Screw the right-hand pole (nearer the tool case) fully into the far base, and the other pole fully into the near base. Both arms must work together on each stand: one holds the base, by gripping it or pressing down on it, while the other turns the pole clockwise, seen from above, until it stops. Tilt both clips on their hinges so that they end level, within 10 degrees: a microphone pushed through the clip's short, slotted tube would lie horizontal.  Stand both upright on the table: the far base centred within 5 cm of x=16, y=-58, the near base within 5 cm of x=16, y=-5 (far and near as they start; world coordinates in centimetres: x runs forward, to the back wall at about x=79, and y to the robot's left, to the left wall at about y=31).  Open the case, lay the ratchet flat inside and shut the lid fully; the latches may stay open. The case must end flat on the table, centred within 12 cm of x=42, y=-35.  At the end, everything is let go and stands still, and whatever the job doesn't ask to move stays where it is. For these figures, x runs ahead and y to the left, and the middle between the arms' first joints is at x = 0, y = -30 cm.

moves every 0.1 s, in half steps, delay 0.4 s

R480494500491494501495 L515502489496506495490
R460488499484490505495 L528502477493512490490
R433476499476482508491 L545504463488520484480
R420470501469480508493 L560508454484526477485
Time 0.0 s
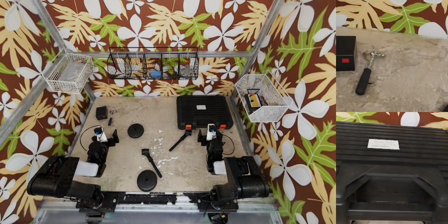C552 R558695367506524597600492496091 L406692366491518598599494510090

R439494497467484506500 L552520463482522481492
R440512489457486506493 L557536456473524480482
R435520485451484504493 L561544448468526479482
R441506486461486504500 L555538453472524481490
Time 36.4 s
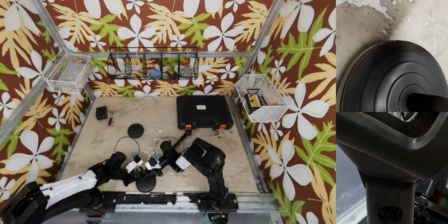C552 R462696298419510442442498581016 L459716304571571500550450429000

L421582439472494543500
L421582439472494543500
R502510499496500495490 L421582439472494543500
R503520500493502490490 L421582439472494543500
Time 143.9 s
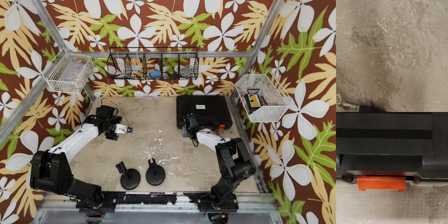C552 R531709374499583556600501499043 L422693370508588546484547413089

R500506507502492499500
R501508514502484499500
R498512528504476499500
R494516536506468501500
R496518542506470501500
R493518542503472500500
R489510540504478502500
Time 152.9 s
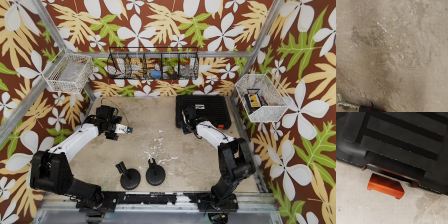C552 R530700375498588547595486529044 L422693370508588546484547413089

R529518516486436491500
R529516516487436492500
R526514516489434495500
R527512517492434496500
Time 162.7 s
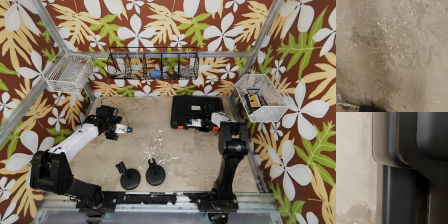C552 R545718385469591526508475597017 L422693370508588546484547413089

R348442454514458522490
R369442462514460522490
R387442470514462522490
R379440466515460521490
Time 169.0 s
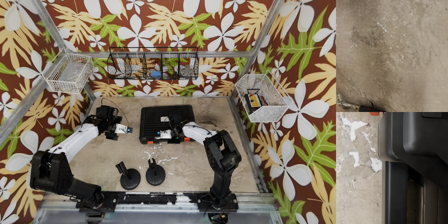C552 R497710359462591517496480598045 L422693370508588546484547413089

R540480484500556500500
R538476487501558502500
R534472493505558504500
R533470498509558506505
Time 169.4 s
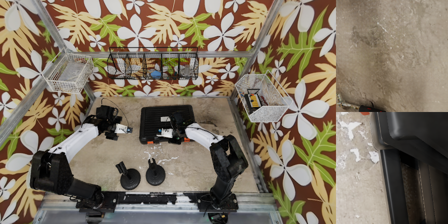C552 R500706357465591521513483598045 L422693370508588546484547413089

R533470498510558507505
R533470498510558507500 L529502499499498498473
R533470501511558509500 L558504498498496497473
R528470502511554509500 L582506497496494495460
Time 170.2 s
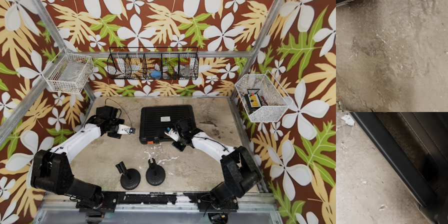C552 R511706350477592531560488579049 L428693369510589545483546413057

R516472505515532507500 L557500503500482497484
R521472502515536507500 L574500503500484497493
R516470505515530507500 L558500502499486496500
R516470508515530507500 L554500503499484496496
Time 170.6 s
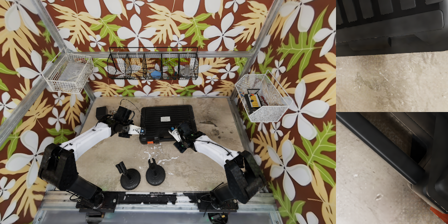C552 R514706349481592535574490567049 L442695368511589544485545412017

R517472507516532508500 L558502505500484497500
R522474504516536508500 L572502505502484496500
R517472507515528507500 L556502502500488497500
R520470508516534508500 L551508503500486497500
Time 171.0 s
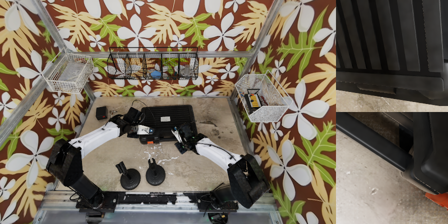C552 R517705348483591539582491556049 L453695368512589544489545412001

R524472505517540510500 L556512506500486497500
R522474504516536508500 L544512510502488499500
R525472504518540512500 L540518504502492499500
R526472506519544513500 L526520506503492500500
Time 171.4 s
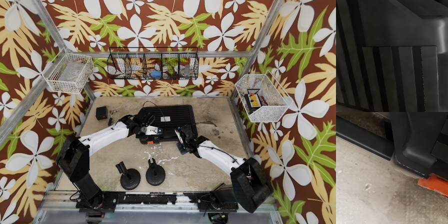C552 R519705347486590542589493545049 L465696367513589544493545411000

R530480508519544513500 L520520510504492499500
R528484512521544512500 L518520514504494499500
R521494522520536510500 L512514513506494498500
R517500527519530509500 L507512513506496498500
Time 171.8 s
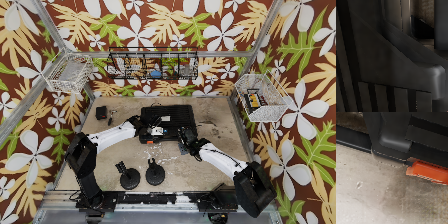C552 R522705345489589545595496530049 L472699367512589544496544410000

R510502535519522506500 L504508512504496499500
R508508539517516503500 L500510507
R507500534514512499500 L494518499498496504500
R508488529514510499500 L491522494496498505500
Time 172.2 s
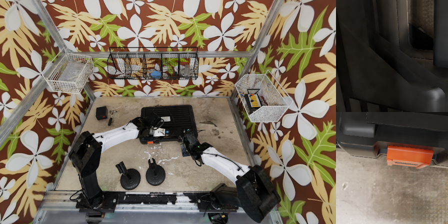C552 R526708344493587549599500514049 L474702367511589544497545411000

R508478524516510501500 L488532487491498509500
R508478521514508499500 L482540478488498511500
R510478517512508499500 L477548472485498513500
R512480516512508499500 L470558465480498517500
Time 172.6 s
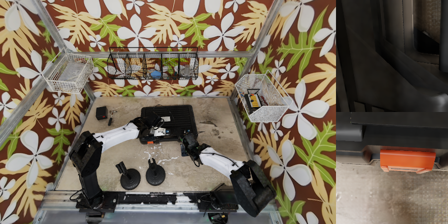C552 R526712346493586550599502510049 L474703368512589545498545411000

R511480515510508497500 L466568456477498519500
R511480515510508497500 L462576451474500522500
R511480515510508497500 L462576451472500520500
R511480515510508497500 L459582446469500522500
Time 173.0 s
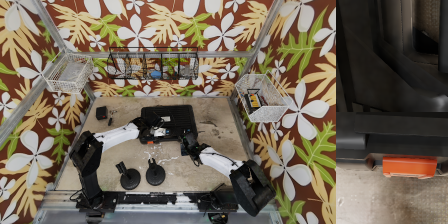C552 R525711347493586551599503510049 L474703368511589545498545411000

R511480515510508497500 L456586443468500523500
R511480515510508497500 L454590440466500525500
R508482514512506499500 L452594436464500526500
R504482512510506500500 L449598433463500527500
R501484509508504501500 L447602430461500528500
R501490504 L447606427459500529500
R499490506 L447606427459500529500
R498492504 L446606428459500529500
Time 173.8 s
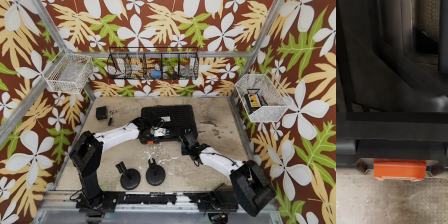C552 R526711348495585553600501508049 L474703368511589545498545411000

R498492504 L446606428459500529500
R498492504 L446606428459500529500
R498492504 L446606428459500529500
R500492503 L447606427459500529500
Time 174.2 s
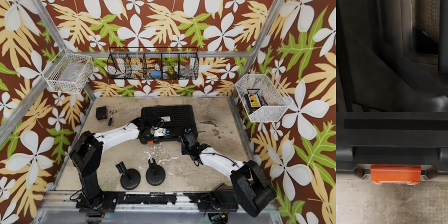C552 R527710348496584554600501506049 L474703368511589545498545411000

R500492503 L447606427459500529500
R498492501 L446606428459500529500
R498494501 L446606428459500529500
R498496501 L446606428459500529500
R498496501 L446606428459500529500
R498496501 L447606427459500529500
R498496501 L446606428459500529500
R498496501 L446606428459500529500
R498496501 L446606428459500529500
L447606427459500529500
L447606427459500529500
L446606428459500529500
L446606428459500529500
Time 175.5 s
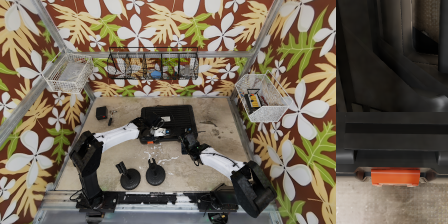C552 R527709349496583555600501506049 L474703368511589545498545411000

L446606428459500529500
R503504508500492500500 L447606427459500529500
R506508515502484499500 L447606427459500529500
R506514525503474500493 L446606428459500529500
R504520529504466499493 L446606428459500529500
R495520531503464500494 L447606427459500529500
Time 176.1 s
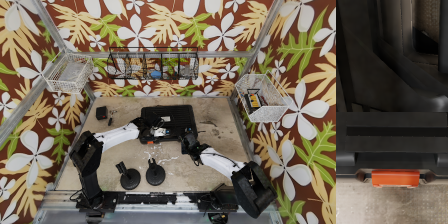C552 R527709349496583556600501506049 L474703368511589545498545411000

R488518531502466499500 L447606427459500529500
R482510530501474502500 L447606427459500529500
R481502528504480502500 L446606428459500529500
R479490530505486504500 L446606428459500529500
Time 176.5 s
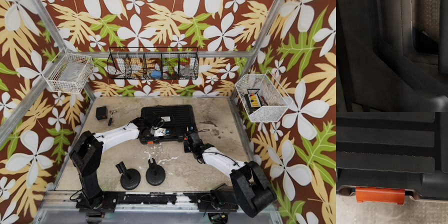C552 R530710353492581558599501512043 L474703368511589545498545411000

R479482532508490504500 L447606427459500529500
R481480531508492504500 L446606428459500529500
R484482529508494504500 L446606428459500529500
R484482529509494506500 L447606427459500529500
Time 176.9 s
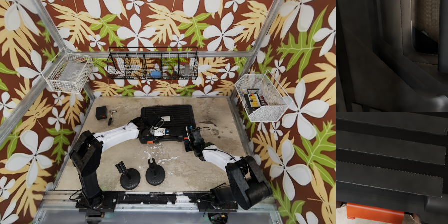C552 R530713356488581557598500521042 L474703368511589545498545411000

R483480527509494506500 L446606428459500529500
R475478528510492507500 L446606428459500529500
R468476528510490510500 L447606427459500529500
R458472528511486512500 L447606427459500529500
R447468529512484516500 L446606428459500529500
R439464529511482519500 L446606428459500529500
R432462529512480521500 L447606427459500529500
R428458530514478522500 L447606427459500529500
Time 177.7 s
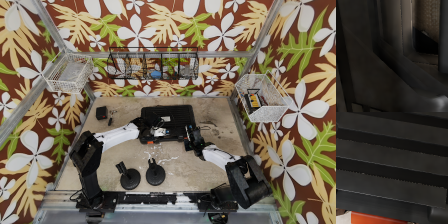C552 R529712357487581558598500522042 L474703368511589545498545411000

R426456531515478524500 L446606428459500529500
R419454531516476525500 L446606428459500529500
R412452532515474528500 L446606428459500529500
R413452530515474528500 L446606428459500529500
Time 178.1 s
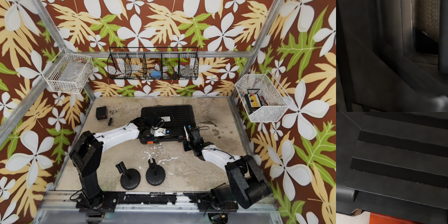C552 R527712356483580557597503525042 L474703368511589545498545411000

R413452530517474527500 L446606428459500529500
R415460522512472526500 L447606427459500529500
R417466515508472524500 L446606428459500529500
R421478503502472523500 L446606428459500529500
R423490492496472522500 L446606428459500529500
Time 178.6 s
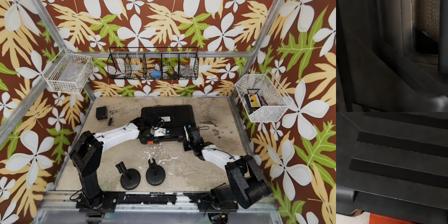C552 R527712357483580557597503524042 L474703368511589545498545411000

R426502479490470520500 L446606428459500529500
R429512467484470519500 L447606427459500529500
R432524458477470516500 L447606427459500529500
R436536445472470515500 L446606428459500529500
R437542437468476513500 L446606428459500529500
R439550426465482513500 L446606428459500529500
R439552423465490513500 L446606428459500529500
R439554418463494514500 L447606427459500529500
R438552421465488516500 L447606427459500529500
R439552426466482517500 L446606428459500529500
R452544441471482514500 L446606428459500529500
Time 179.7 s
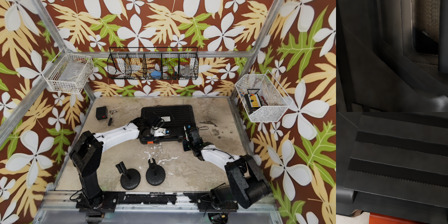C552 R527712356486581558598502521042 L474703368511589545498545411000

R495522476485496503500 L447606427459500529500
R527500510499510496500 L447606427459500529500
R542490527509516491500 L446606428459500529500
R535490524509512491500 L446606428459500529500
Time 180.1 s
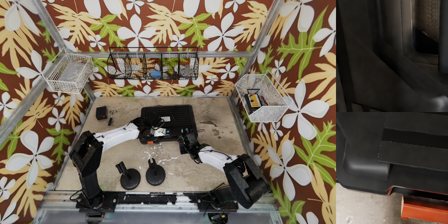C552 R521715350482584552597507522042 L474703368511589545498545411000

R533484528511512492500 L447606427459500529500
R529482531514510492500 L447606427459500529500
R523484525513508493500 L446606428459500529500
R513482511506508495500 L447606427459500529500
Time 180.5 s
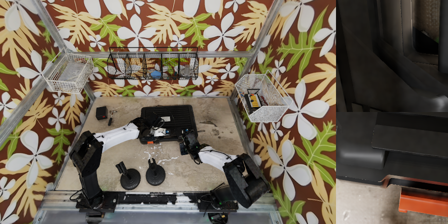C552 R523716351485584552598506519042 L474703368511589545498545411000

R502482496503506498500 L446606428459500529500
R498480484499508498500 L446606428459500529500
R495480476494510499500 L447606427459500529500
R495484472492510499500 L446606428459500529500
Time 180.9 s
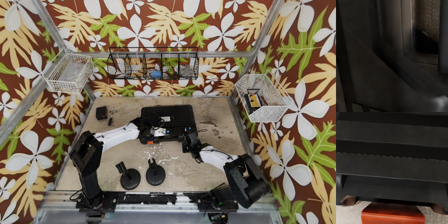C552 R527714354491582557599502513042 L474703368511589545498545411000

R496484474492510499500 L446606428459500529500
R498486484494508499500 L447606427459500529500
R499490491494506499500 L447606427459500529500
R499494498 L446606428459500529500
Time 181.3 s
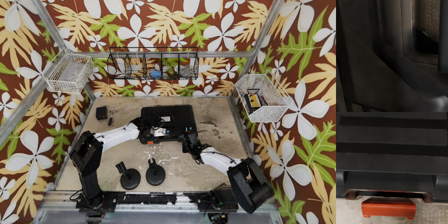C552 R528711352494581558600502508042 L474703368511589545498545411000

R496492501 L446606428459500529500
R494492502 L447606427459500529500
R494494502 L447606427459500529500
R494494502 L446606428459500529500
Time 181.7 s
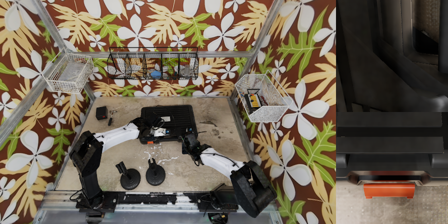C552 R528710349496583556600502504042 L474703368511589545498545411000

R494494502 L446606428459500529500
R494494505 L447606427459500529500
R494494502 L447606427459500529500
R494494502 L447606427459500529500
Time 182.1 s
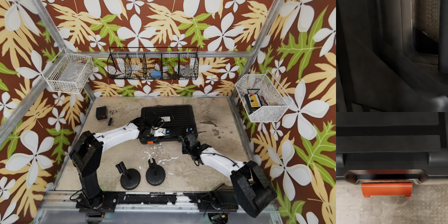C552 R528710349497583556600502503042 L474703368511589545498545411000

R496498501 L446606428459500529500
R496498501 L446606428459500529500
R497498502 L446606428459500529500
R497498502 L447606427459500529500
R497498502 L447606427459500529500
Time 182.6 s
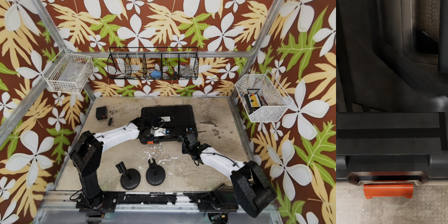C552 R528709349497583556600502504042 L474703368511589545498545411000

R497498502 L446606428459500529500
R497496502 L446606428459500529500
R497498502 L447606427459500529500
L447606427459500529500
L446606428459500529500
L446606428459500529500
L447606427459500529500
L447606427459500529500
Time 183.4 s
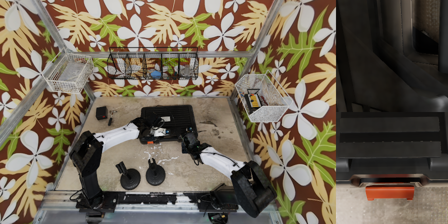C552 R527709350496583556600502504042 L474703368511589545498545411000

L446606428459500529500
L446606428459500529500
L447606427459500529500
L447606427459500529500
L447606427459500529500
R500496500504504505500 L453590438466500525500
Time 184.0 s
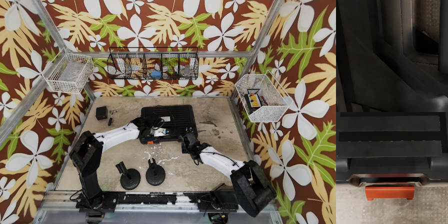C552 R527709350497583555600501504042 L474703368511589545498545411000

R501494502507512510500 L463574448471500521500
R505488504510520517509 L473554463479500515500
R508484504515526524509 L484534477487500509500
R511480505517532530513 L491520487492500506500
R516482505519538533508 L498504497498500501500
R516480508519540536511 L500492490497500502517
R516482508520540538508 L499480481496498505517
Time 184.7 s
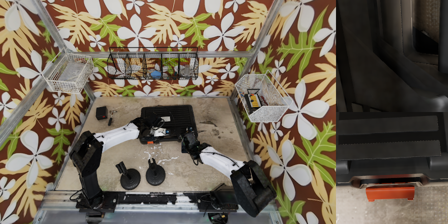C552 R527708350496582557600505500047 L474703368511589545498545411000

R517480510521540539512 L505468469497494507540
R520478510521542539508 L508460460497490510535
R521476512520542542511 L511460460500484510540
R521476512520542542507 L507466465501480512538
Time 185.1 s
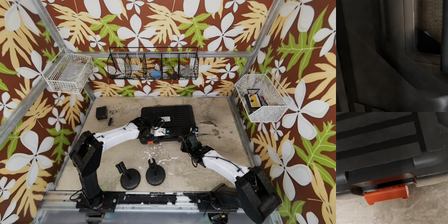C552 R527706350493577563597520486062 L474702368511588545498546411010

R521476512520540542509 L501486484505480511531
R520478510520538542505 L495508496505480511514
R520478510522538544505 L486536505503484510500
R523476511520538545500 L488548511501488509500
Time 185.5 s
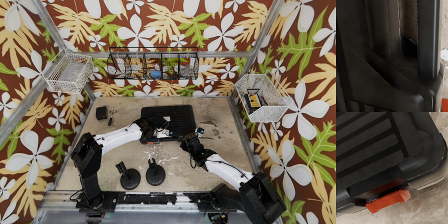C552 R529703351492571570588538472076 L479698363508589544498544410067

R523474511521538546500 L489546513502492506500
R521474512521536546500 L491546514504494505500
R520476510521534546500 L491532511502496503500
R521476509521534546500 L493520510502496503500
